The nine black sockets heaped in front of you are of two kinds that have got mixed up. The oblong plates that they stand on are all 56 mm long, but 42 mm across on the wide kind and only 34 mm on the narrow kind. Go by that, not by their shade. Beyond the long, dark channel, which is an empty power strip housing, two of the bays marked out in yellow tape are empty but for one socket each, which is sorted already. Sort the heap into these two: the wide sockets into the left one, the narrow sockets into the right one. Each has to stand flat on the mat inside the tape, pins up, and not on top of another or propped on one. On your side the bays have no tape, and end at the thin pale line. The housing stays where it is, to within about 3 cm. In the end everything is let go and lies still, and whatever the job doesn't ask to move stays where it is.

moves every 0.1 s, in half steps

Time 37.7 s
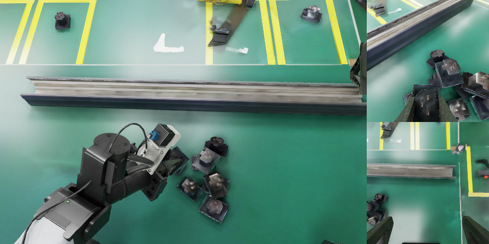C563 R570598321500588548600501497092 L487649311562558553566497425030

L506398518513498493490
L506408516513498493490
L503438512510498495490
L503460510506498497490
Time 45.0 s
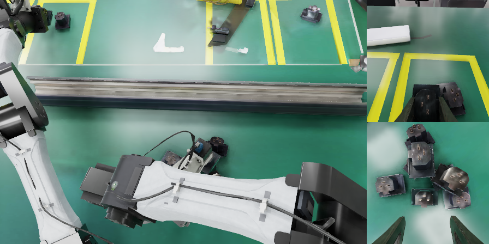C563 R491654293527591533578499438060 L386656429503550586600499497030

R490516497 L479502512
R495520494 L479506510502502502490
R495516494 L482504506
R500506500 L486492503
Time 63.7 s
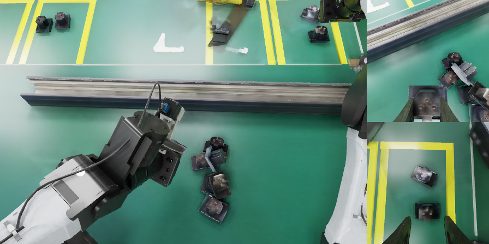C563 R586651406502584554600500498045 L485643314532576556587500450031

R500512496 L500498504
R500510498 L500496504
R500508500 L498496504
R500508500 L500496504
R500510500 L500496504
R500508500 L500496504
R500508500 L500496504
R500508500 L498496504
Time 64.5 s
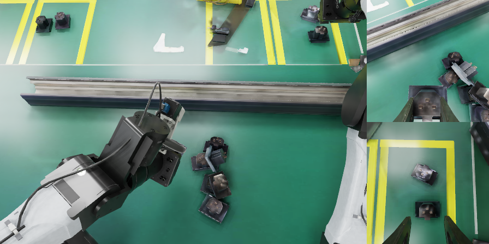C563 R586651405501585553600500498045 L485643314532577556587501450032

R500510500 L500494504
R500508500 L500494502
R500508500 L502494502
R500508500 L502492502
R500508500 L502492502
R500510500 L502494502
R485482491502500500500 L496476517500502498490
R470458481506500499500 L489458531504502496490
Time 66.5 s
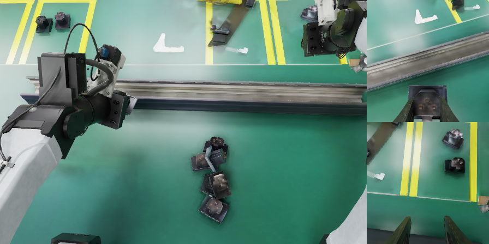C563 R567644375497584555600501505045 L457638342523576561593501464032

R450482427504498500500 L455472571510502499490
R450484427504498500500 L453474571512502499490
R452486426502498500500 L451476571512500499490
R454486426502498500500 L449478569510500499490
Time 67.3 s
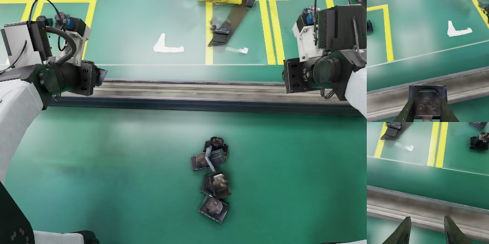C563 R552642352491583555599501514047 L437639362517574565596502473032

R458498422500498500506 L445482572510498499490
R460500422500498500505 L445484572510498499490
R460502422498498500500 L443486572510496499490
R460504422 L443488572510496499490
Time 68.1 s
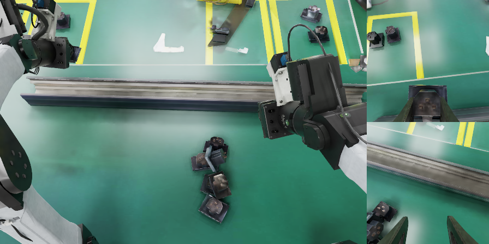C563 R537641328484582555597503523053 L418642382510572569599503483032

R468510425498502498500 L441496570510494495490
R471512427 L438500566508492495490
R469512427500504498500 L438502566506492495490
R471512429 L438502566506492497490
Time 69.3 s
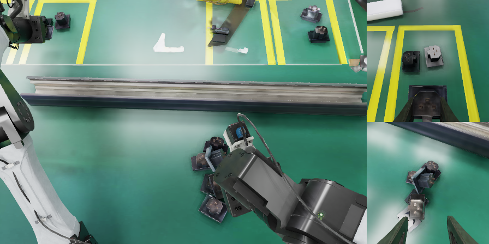C563 R516643296478582553594504534053 L391651409501569572600503495032

R493520469504512496500 L457510536504496498490
R500518480504512496500 L464512524
R503520486506512495500 L472512521
R503520490506510495500 L478508520504502500490
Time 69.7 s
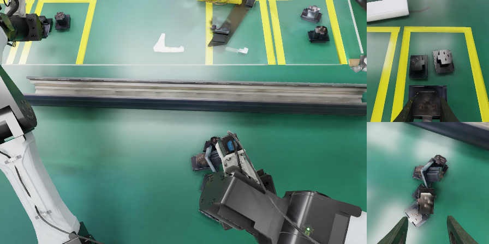C563 R513645292478582553594503533053 L387654413500569572600503497032

R503522492504508496500 L482506520
R504518496506508497500 L483508516
R502516496506508499500 L483508516502504498490
R504514498506506497500 L485504512
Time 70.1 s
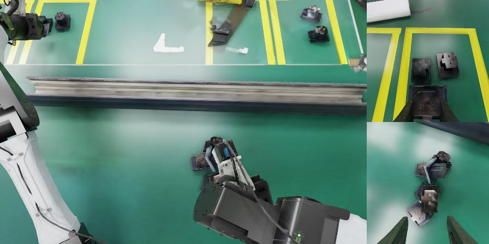C563 R511647290478582554594504533053 L385655415500569572600503497032

R508510501504506498500 L490496505
R508508503504504498500 L496488498502502500490
R508508503504504498500 L498488500
R510508503504504496500 L498488500
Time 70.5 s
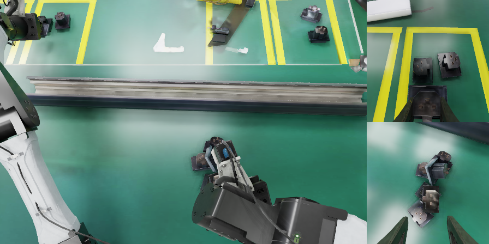C563 R511647290478581554595504532053 L385656415500569572600503498032

R510508503504504496500 L498488500
R510508503504504496500 L498488500
R510508503504504496500 L498488500
R510508503504504496500 L498488500
R510508503504504496500 L498488500
R510508501 L498488500
R508504501 L498488500
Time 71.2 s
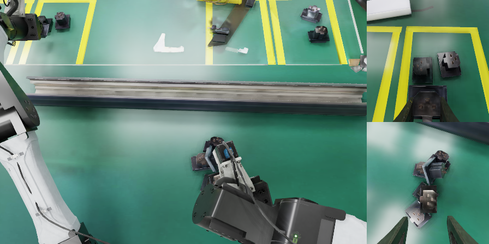C563 R512648291480581555595503531053 L385656415500570572600503497032

R504502500 L496486502
L496486502
L496486502
L496484504506502501490
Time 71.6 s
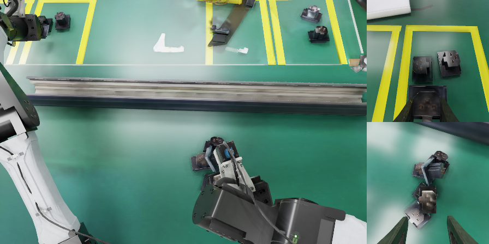C563 R512648291480581555595502531053 L385656415500570571600502497032

L496484504506502501490
L498486504
L498488502
L498488502
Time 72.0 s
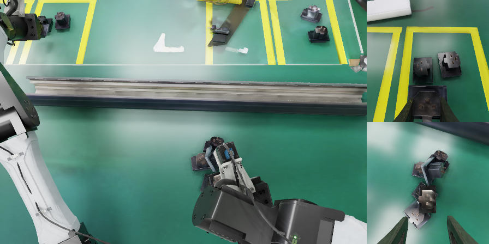C563 R512648291480581555595502531053 L385656415500569572600503497032

R499514508498500500500 L498518498498502496490
R496528517496500498500 L495550494493502495490
R494540523 L495566492491502493490
R495548527494496497500 L497582492489502493490
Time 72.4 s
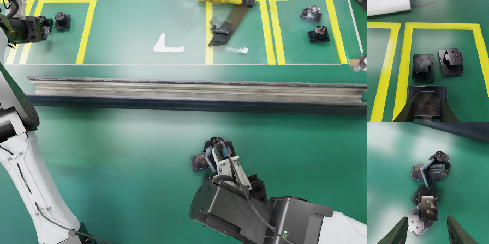C563 R511652294481580556596503529053 L384660414501571571600501497032

R494544523494494497500 L499578494489502493490
R496538517493492495500 L501566494491502493490
R495526511496492496500 L502548496495502494490
R497518506496494498500 L502542498496502496490
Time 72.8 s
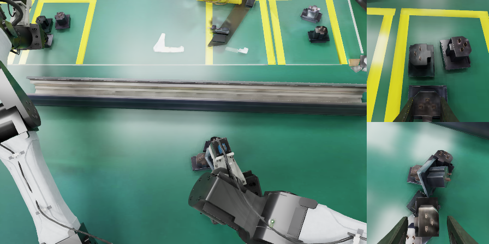C563 R510657297481581555595502530053 L384665414502573568600500497032

R494508505498494500460 L502520500498502498515
R494500503498496500460 L500500502502502500515
R496500502498496500468 L500500504502502500513
R496500502498496500472
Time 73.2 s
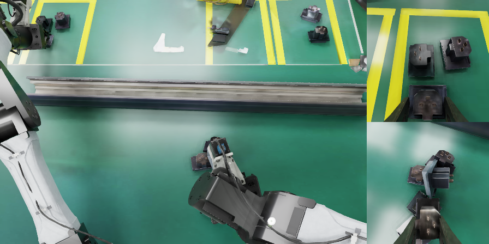C563 R510658297481581555595502530029 L384665414502573568600499497045

R496500502498496500472
R496500502498498500472
R490478503500498504490 L501462506508502503500
R482456504503500510490 L501424510515502505500
R484438502503500510490 L501412508515502507500
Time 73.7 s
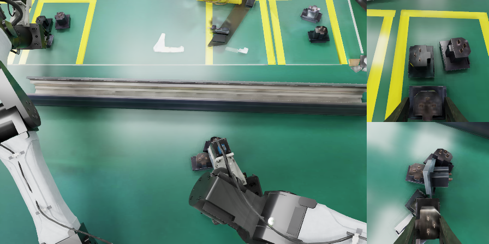C563 R511657296482582554595500530029 L384664414502572569600500497045

R480424500505500512490 L499400508517502506500
R476408500505500514490 L499386508519502508500
R478402502505500514490 L501380506519502508500
R481410508505502514490 L500386504519500508500
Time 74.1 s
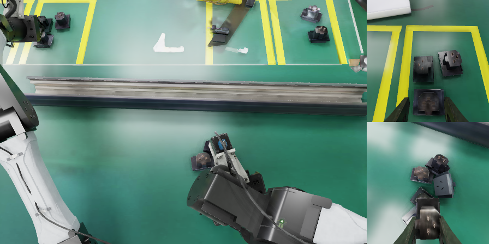C563 R511648295482582554595500531029 L384655415501569573600502496045

R481420510507500513490 L500394504517500508500
R487448507505500510490 L500430502513500505500
R489466507503500508490 L500460502506500503500
R490478505503500506490 L500480500
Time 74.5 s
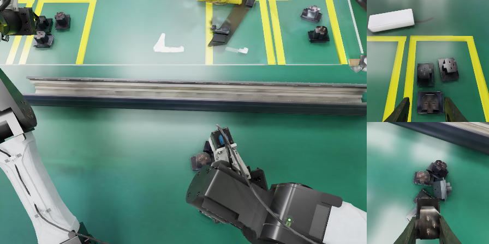C563 R510644295482582555595501530029 L384649415500566575600504496045

R490480505503498506490 L500486500502500502500
R490482505 L500494500
R492486503500498504490 L500500500500500500500
R492488503 L500506498
R492490503 L500512498498500498500
R492492503 L500512498
R492492503 L500512498
R492492503 L500512498
R494492503 L500512498
R494492503 L500512498
R494492503 L500512498
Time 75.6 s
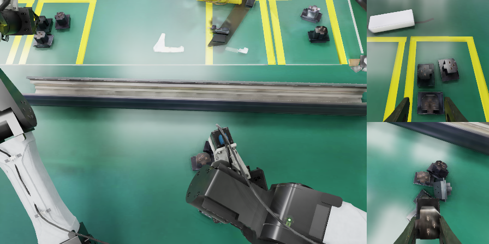C563 R510643295481581555595501530029 L384649416500566575600504496045

R494492503 L500512498
R494492503 L500512498
R494492501 L500512498
R494492501 L500512498
R494492503 L500512498
R494492503 L500512498
R494492503 L500512498
R494492501 L500512498
R496472519503498506490 L516484494500502502500
R498450536505500510490 L533456489504504504500
R508448558505500510490 L546456473504506504500
R515454571505500506490 L548444461507506505500
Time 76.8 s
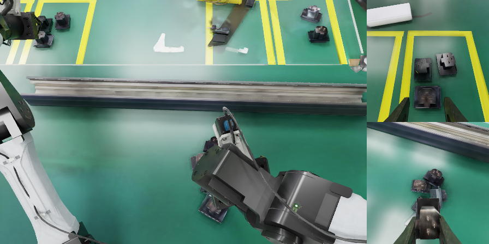C563 R512640301482580557596503527029 L385651412501567574600503496045

R526468574 L557438452507508507500
R526472574502494500490 L567446447505508506500
R524474574502492500490 L573458444502508504500
R522478576502492500490 L575468442500508504500
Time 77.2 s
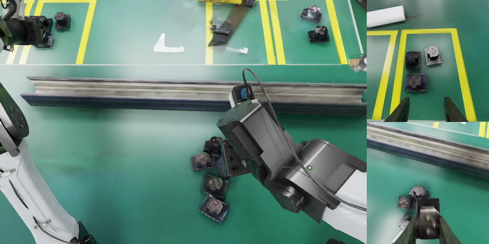C563 R519638314485580558597503522029 L393646403502567574600504493045

R524480576502492500490 L572472438500508504500
R524482576502492500490 L570472437500508504500
R524482578502494500490 L568472435500508504500
R524482580504494502490 L570474435500508504500
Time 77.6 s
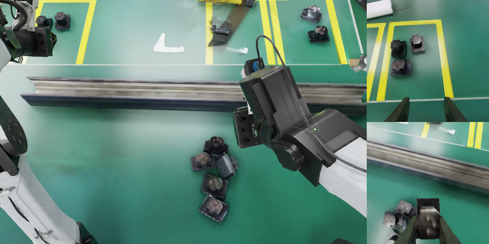C563 R525638327487580559598501520029 L403646393505569573599504489045

R524484580504496502490 L570478435500508504500
R526486580504496502490 L570480435500508504500
R526486582504498502490 L568482433500508504500
R528486582 L564486433501508506500
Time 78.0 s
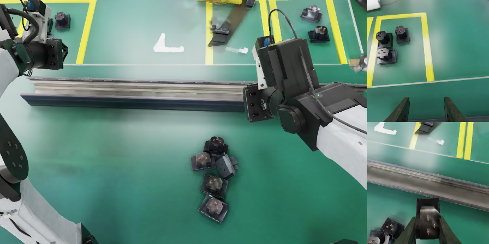C563 R532638339490580559599500517029 L413644382509570571599503485045

R528488582504498502490 L564488433498508504500
R528490584504498502490 L563492429498506502500
R528490584504500502490 L563496427496506502500
R531492585504500502490 L563500425496506502500
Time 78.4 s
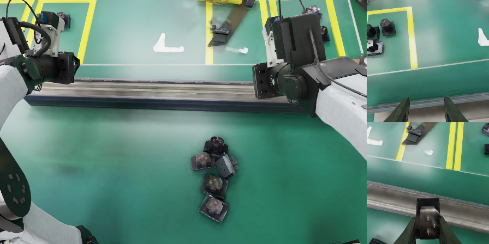C563 R538639352493580560599499513029 L423644371512571570598503480045

R533494587506502503490 L563500427496504502500
R533494585506502503490 L561504428494504501500
R532498583504502502490 L561504426494504501505
R535498585504502502490 L559506426494504501505
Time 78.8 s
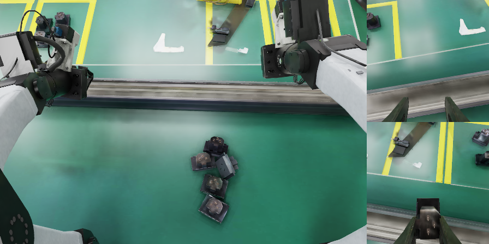C563 R544641365496579561600498509029 L432644361516572568597502475049

R535498585506502501490 L559508426494504503500
R537502585 L557508426494504503500
R537504585502502502490 L557512424492502503500
R536506581 L553512426494502503500
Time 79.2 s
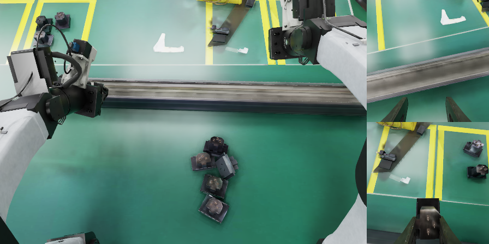C563 R550643378499578562600497506029 L443644350519574565595502470050

R536510579502502502490 L553512426494502501506
R538512579502502502490 L551514425492502501506
R538514579502502502490 L549516427492502501500
R538518579500502504490 L549518429494502503500
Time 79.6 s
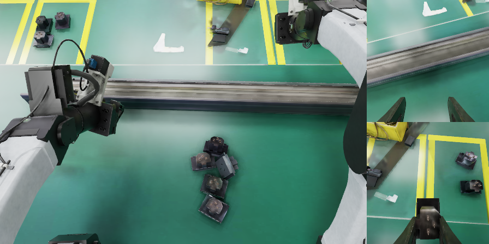C563 R556646390501578563600497502029 L452644339523575562594501465055

R540518578500502504490 L549520427494500503500
R538520577502502504490 L547520427492500503500
R532518563 L543520427492498503500
R527518552 L543520429494498503500
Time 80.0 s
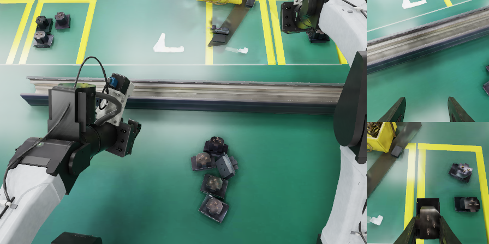C563 R562650401503578563600497499029 L463645328527577558591500459055

R523514546500498502490 L539522432494496503500
R520512540 L537522432494494503500
R518512536 L537524432492494505500
R517512530500498502490 L532524437494492505500
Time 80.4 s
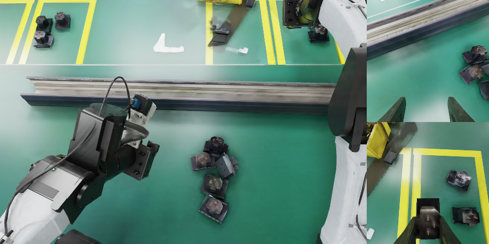C563 R565652407503578563600497499029 L473646316530578554588499453055

R517512528 L532522438496490504500
R517514524 L530524437496490504500
R514514521500500504490 L525522447498488504500
R514512519 L525512453500486502500
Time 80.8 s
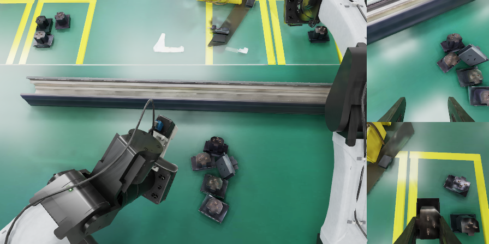C563 R566653410504577563600497498029 L482647305532580551586499449055

R512512517 L534504456502486500500
R512510515 L536496460502488498500
R511510513 L540494462504486496500
R511510513 L544494459506486495500
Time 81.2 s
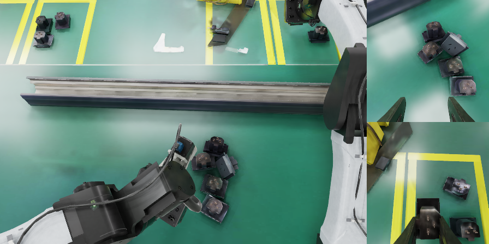C563 R567654412504577563600497498029 L490650295532582547584499446055

R509510513 L548494457506488495500
R509512511 L550494459505486493500
R509512511 L551494463505486491500
R509512509 L547494467505486489500
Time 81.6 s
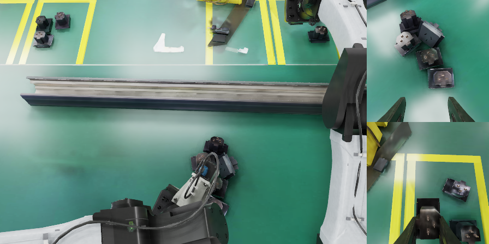C563 R568655413504577563600497497029 L498652286531584545583500445055

R509510509 L542492476507486489500
R509510509 L537492486507488489500
R509510511 L533494493507490489500
R509512511 L528496495507492489500
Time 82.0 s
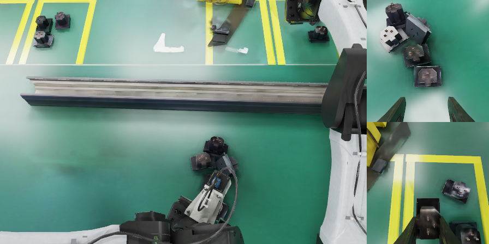C563 R568655414504577563600497497029 L503655282531584545584498446055

R509512509 L524494498509494491500
R507510505 L510494503510494495500
R504504504 L501496508510494497500
R504502502 L495496513510494497500
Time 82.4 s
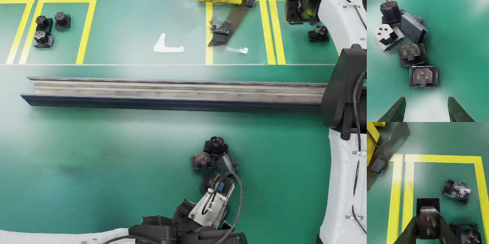C563 R568656414504577563600497497029 L505656281531583546585498447055

R504498502 L491500513508494499500
R502498500 L487502513508494501500
R502498500 L489504511508496501500
R504498502 L489502509508496501500
R502498502 L489504509508496501500
R502496502 L489504509508496501500
R502496502 L489502509508496501500
R504496502 L489502509508496501500
R504496502 L489502509508496501500
R502496502 L489502509508496501500
R502496502 L489502509508496501500
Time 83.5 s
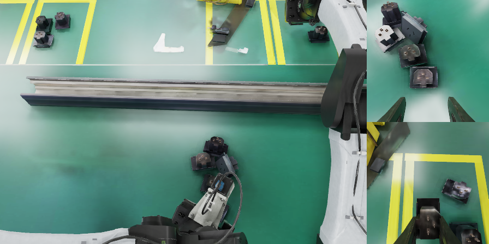C563 R568656414504578563600497497029 L505655281531583547585498447055

R502496502 L489504509508496501500
R504496502 L491504507506496501500
R502496502 L494502505
R502496502
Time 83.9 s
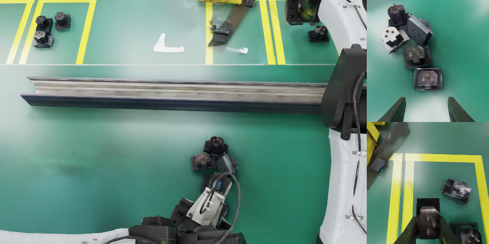C563 R568656414504578563600497497029 L504656282529582549586500449055

R504496502
R504496502
R508526499496498502490 L502518502498502500500
R514556497490498505490 L507532505496504502500
R514556495490498505490 L502530504496504504500
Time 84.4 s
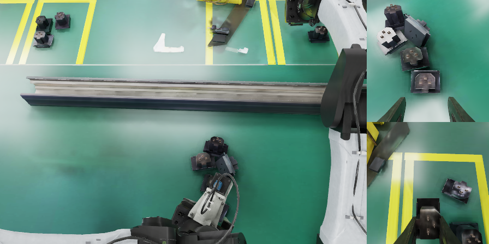C563 R568658414504578562600497497029 L505658283531581550586499449055

R515572492488498505490 L503538510497504508500
R513574493488498503490 L510542517497504506500
R507572491488498503490 L508546517497504506500
R505576487486498503490 L501542514497504508500
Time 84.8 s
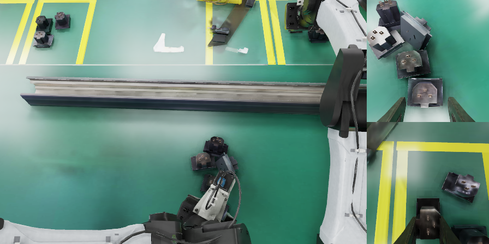C563 R570664413504581559600497497029 L507663286530581551586499450055

R505566487488498503490 L501532508497506506500
R503554490490498505490 L501524506497506506500
R503530494494498503514 L500512504496504504460
R502508496498498502512 L500502504498502502460
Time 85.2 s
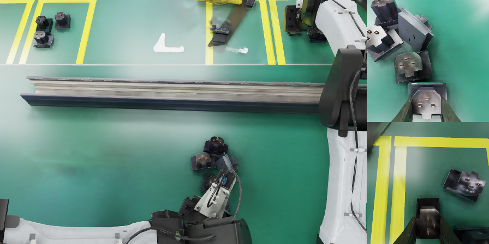C563 R570666413504581558600497497035 L507665287529581551586501449033

R502508496498498502510 L502500502498500502466
R502510496 L502502502498502502469
R502510496 L502502502498502500469
R502510496 L502502500498502500469
R500474500504496502500 L512480501498502496490
R500438504510496503500 L520458502499502492490
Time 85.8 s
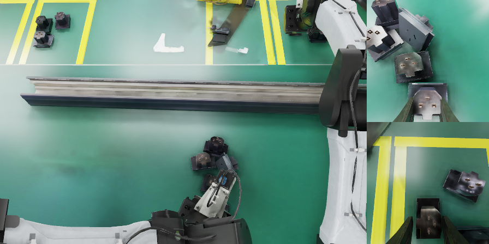C563 R570666413504581558600497497040 L506665287529581551586501449032

R500424504512496503500 L520438502499502492490
R501410506516498502500 L526420503499502488490
R501394506518498502500 L526406503501502486490
R500388504520496502500 L524400504499502488490
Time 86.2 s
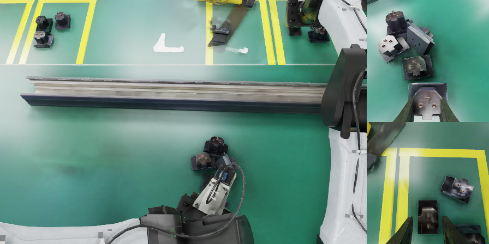C563 R570658414504578562600497497040 L506657287528581551586502449032

R500400502518496500500 L522408504499502488490
R500414500514496501500 L524418504499502488490
R500450498508498501500 L516450502499502492490
R500478498504498502500 L512472501500502496490
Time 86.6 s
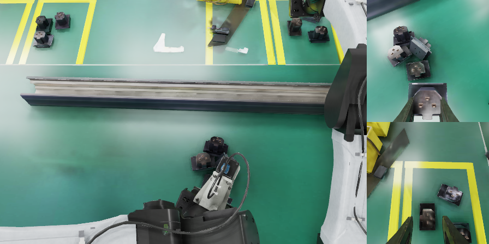C563 R570651415505575566600497496040 L507649287530581551586500449031

R502490498500498502500 L510484501
R502496496 L510486501
R500500498 L508488501498502498490
R502506496498498502500 L508490501
R502512496 L506494501498502500490
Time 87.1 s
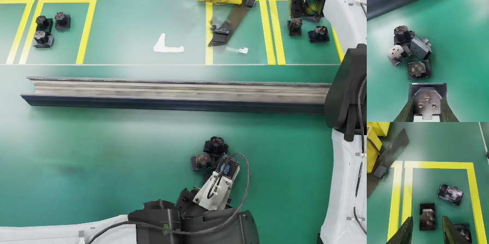C563 R570651415505575566600497496040 L507649287529581551586501449031

R502514496496498502500 L506496501
R502514496 L506496501
R502512496 L506496501
R500512496 L506496501
R502512496 L506496501
R500512496 L506496499
R500514496 L506494499
R500512496 L506492499
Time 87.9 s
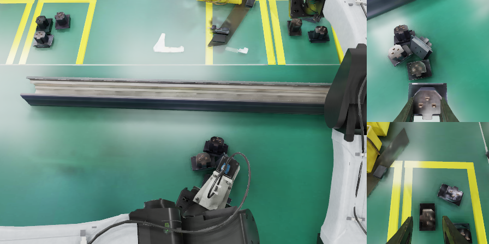C563 R570651415505575566600497496040 L507649288529581551586501449031

R502512496 L506492499
R500512496 L506492499
R500512496 L506492499
R500514496 L506492499
R502512496 L506492499
R500512496 L506492499
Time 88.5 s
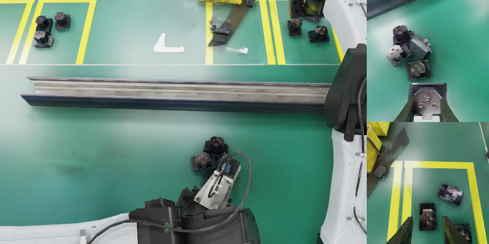C563 R570651415505575566600497496040 L507649288529581550586501449031

R500512496 L504496500
R500512496
R502512496
R500512496
R489486491500498504500 L489494509
R476458484502498504500 L480490518
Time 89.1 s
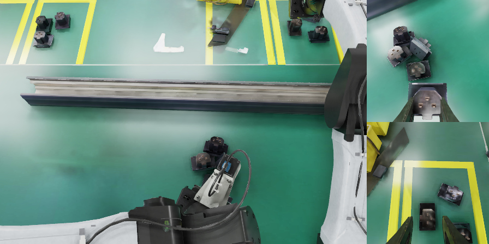C563 R570652414505576565600497497040 L507648288529582550586501449032

R474448481504498504500 L478486518
R471436469504500504500 L467484529500500498490
R462430460502500504500 L454486545
R453438454500500504500 L445488556500498502490
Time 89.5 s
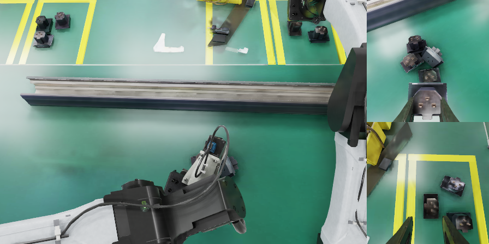C563 R567649409503577563600498497040 L502643296529580552588498453032

R453448450498502504500 L441496556500502504490
R459460448496504504500 L445506552501504506490
R463464447494506505500 L443510550501506506490
R465464447494506505500 L444514548501506506490
